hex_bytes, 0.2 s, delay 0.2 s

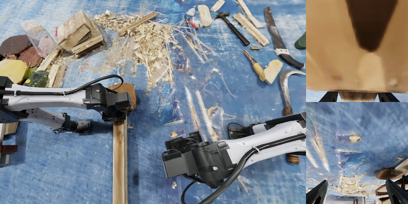R 95 544 23, -11 94 34, -95 -1 -31, 91. L -203 630 131, 2 99 -14, 100 -1 10, 58. Camera 712, -3 94 33, 100 3 0

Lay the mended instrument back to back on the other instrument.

80080080080080080000E80B7F884E800800800CFA
